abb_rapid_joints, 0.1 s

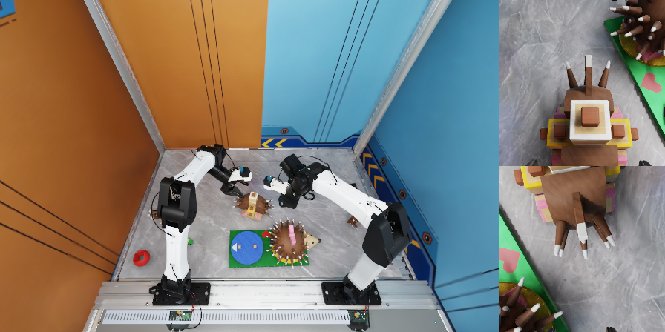R joints 33 98 84 -60 -8 -30, 302 -77 153, 15 26 -95, 90 -44 2, 30. L joints -14 123 105 -75 50 95, 363 81 149, -21 -74 -64, -96 29 -2, 62. Camera -124 56 884, 65 0 -76, 0 -100 -1
T_ROB_R: MoveAbsJ [32.8,98.5,84.5,-59.9,-8.4,-30.2], vmax, fine, tool0;
T_ROB_R: g_MoveTo 30.2;
T_ROB_L: MoveAbsJ [-13.8,123.0,104.9,-74.7,50.0,94.7], vmax, fine, tool0;
T_ROB_L: g_MoveTo 61.8;

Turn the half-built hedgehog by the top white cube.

T_ROB_L: MoveAbsJ [-14.7,122.3,103.0,-72.2,49.8,92.6], vmax, fine, tool0;
T_ROB_L: g_MoveTo 61.6;
